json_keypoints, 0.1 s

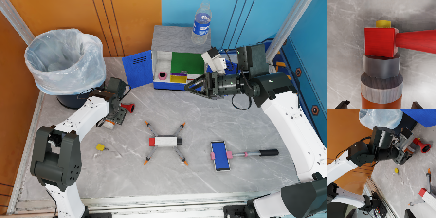R 347 -84 326, 18 90 -40, 34 -44 -83, 48. L 413 219 44, 27 19 -94, -32 -91 -27, 65. Camera 2 18 860, 47 -3 -88, -5 -100 0
{"right": {"points": [325.6, -191.5, 374.2, 335.8, -68.7, 354.7, 359.0, -98.4, 298.1]}, "left": {"points": [380.2, 196.6, 156.8, 399.0, 180.7, 31.9, 426.7, 257.9, 55.3]}}

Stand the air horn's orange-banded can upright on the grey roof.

{"right": {"points": [325.6, -191.5, 374.2, 335.8, -68.8, 354.6, 358.9, -98.3, 298.3]}, "left": {"points": [383.8, 199.2, 139.7, 397.4, 184.4, 13.9, 425.5, 261.8, 36.9]}}
